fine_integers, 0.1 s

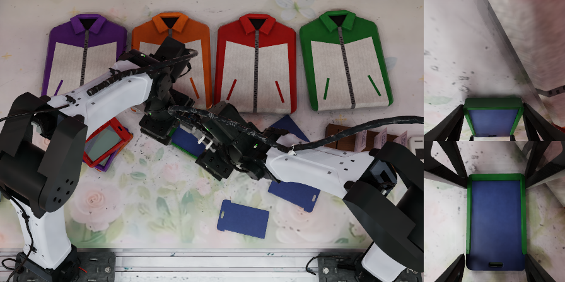R 253 12 21, 26 42 -87, 84 -54 -1, 67. L 302 91 19, -10 -18 -98, 86 -51 1, 66. Camera 1 -2 872, 30 1 -95, 0 -100 -1
25269,1210,2080,-24675,-13446,-6554,6670,30194,9110,1859,26306,14940,-2625,6602

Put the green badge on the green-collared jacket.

25466,1475,2275,-24610,-13352,-6675,6326,29947,8854,1852,26344,14872,-2708,5554
